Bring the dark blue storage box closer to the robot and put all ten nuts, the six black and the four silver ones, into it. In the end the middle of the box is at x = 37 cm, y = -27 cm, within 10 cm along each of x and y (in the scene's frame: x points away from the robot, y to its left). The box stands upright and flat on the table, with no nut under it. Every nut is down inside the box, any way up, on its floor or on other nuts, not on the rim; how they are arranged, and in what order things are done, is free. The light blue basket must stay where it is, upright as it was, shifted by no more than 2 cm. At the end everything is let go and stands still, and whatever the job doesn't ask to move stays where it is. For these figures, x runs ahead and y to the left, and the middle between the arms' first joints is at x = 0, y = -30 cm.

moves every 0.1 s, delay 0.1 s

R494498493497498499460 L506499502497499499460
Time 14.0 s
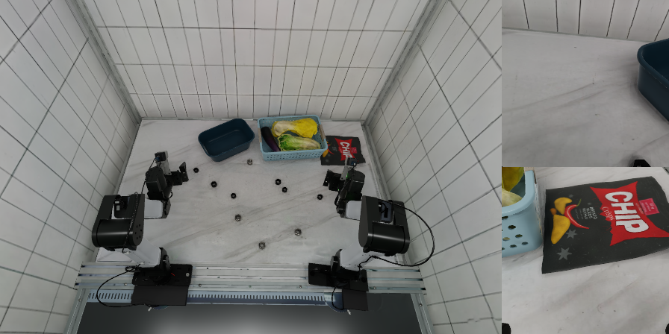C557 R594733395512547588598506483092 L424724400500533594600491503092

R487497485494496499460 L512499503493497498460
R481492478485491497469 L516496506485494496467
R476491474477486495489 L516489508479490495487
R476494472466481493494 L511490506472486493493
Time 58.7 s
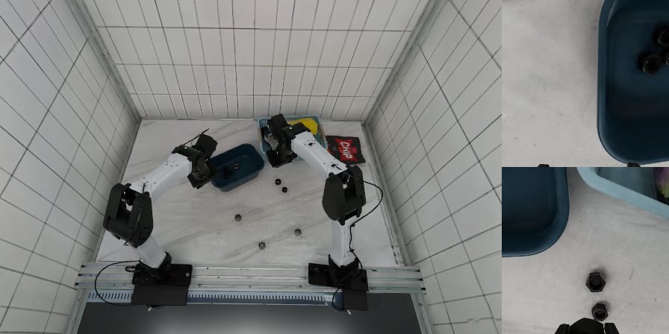C557 R525719399488596524589500545021 L460723380504597525585483550041

R427536540506502503490
R429549540507503503490
R447566533507504503490
R459575531508505503490
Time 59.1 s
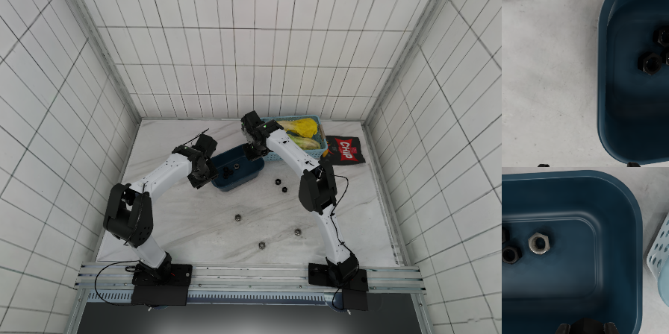C557 R502726411483594531588501547021 L460723380504597525585483550041

R477567521506505502490
R487556517505504502490
R493538511504503501490
R494524508503502501490
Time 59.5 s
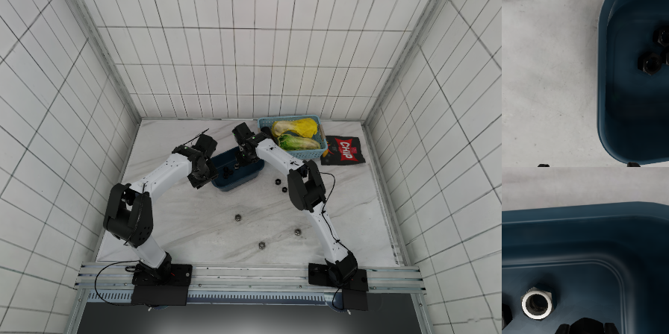C557 R495742415482592536590500544021 L460723380504597525585483550041

R495518506502501500524
R497518503500501499524
R500507500499501499520
R502495499
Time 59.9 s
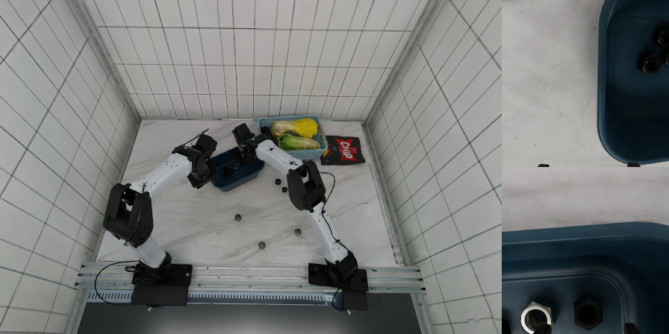C557 R494742417481590538590500543044 L460723380504597525585483550041

R515474489496505498500
R527453480495508498500
R547450466493513497500
R561451457492516497500
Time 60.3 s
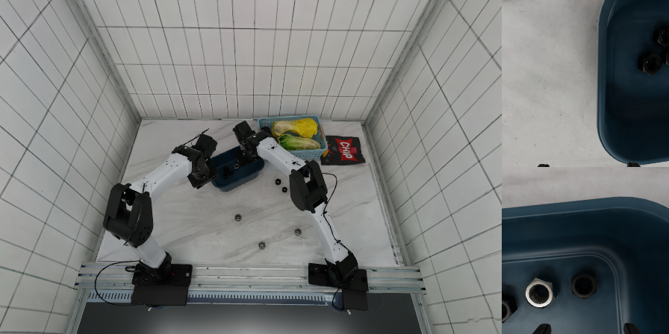C557 R497735413483592535591501541044 L460723380504597525585483550041

R573477450490518495500
R577501450489520495500
R570528453489517494500
R560539459491513496500
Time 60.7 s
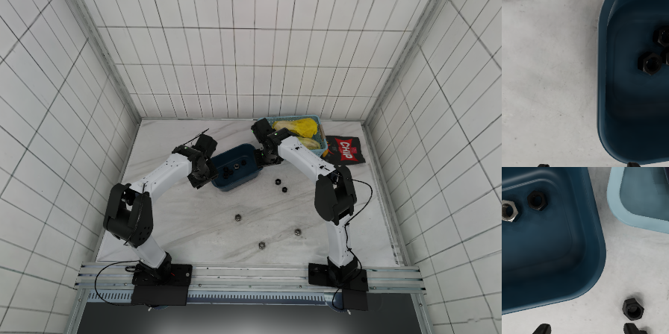C557 R518723397491595530597501525044 L460723380504597525585484550041

R538535477496508498500
R521528491500505500500
R505515503503503502500
R501508505504502502500
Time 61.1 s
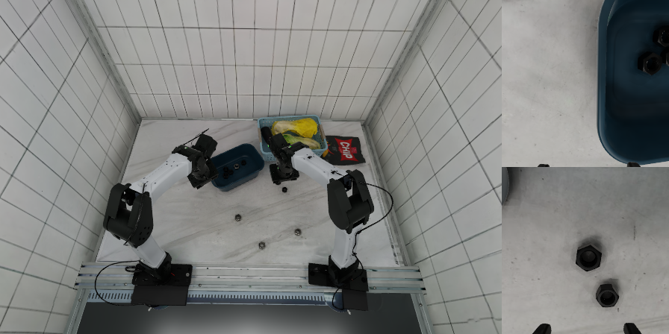C557 R532733387497597522599499517044 L460723380504597525585484550041

R499503504503501501500
R500502502
R501504501
R502505500
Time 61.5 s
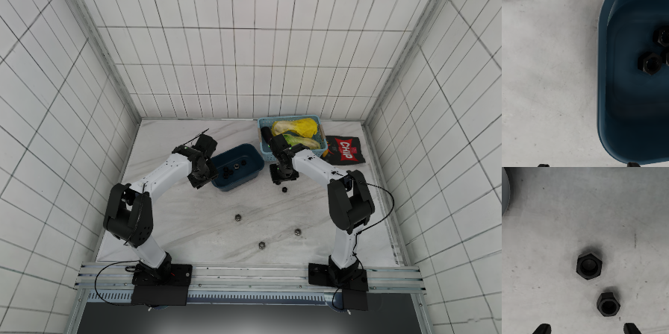C557 R532733388496597525599500516044 L460723380504597525585484550041

R502505499
R502503499
R502502500
hold
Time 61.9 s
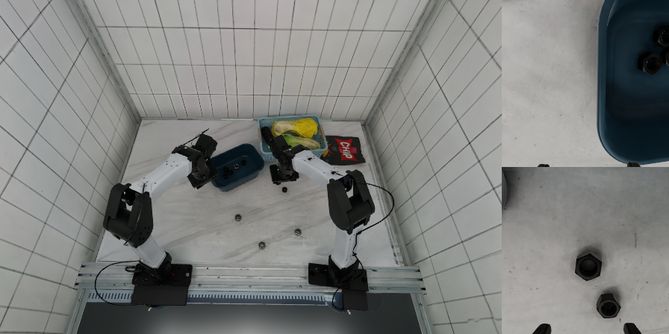C557 R532734388496597525599500516044 L460723380504597525585484550041

hold
hold
hold
R500510503 L510501490500502501500
R499520506500499500500 L519501480500504501500
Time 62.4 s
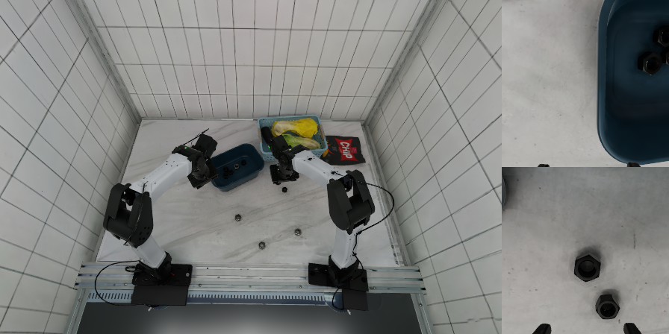C557 R532734388496597526599500516044 L460723380504597525585484550041

R498531509499498500500 L537500460500518503500
R496541512499496500500 L548496447501530504500
R496543511498496499500 L552491442502544505500
R497539509498497500500 L550491443503553506500
